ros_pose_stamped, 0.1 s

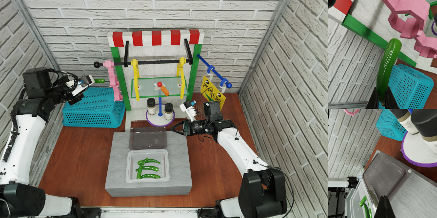R 307 -103 237, 18 90 -40, 49 -44 -75, 0. L 419 256 391, 82 -43 -38, -55 -44 -71, 8. Camera -115 -57 903, 62 0 -78, 0 -100 1
right_pose: {position: {x: 0.3066, y: -0.1030, z: 0.2375}, orientation: {x: -0.820, y: -0.170, z: -0.212, w: 0.503}}
right_gripper: {position: 0.0000}
left_pose: {position: {x: 0.4189, y: 0.2561, z: 0.3911}, orientation: {x: -0.647, y: 0.518, z: -0.548, w: 0.109}}
left_gripper: {position: 0.0081}

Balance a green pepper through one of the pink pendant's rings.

right_pose: {position: {x: 0.3068, y: -0.1031, z: 0.2376}, orientation: {x: -0.820, y: -0.170, z: -0.212, w: 0.503}}
left_pose: {position: {x: 0.4201, y: 0.2542, z: 0.3943}, orientation: {x: -0.642, y: 0.520, z: -0.553, w: 0.107}}
left_gripper: {position: 0.0033}
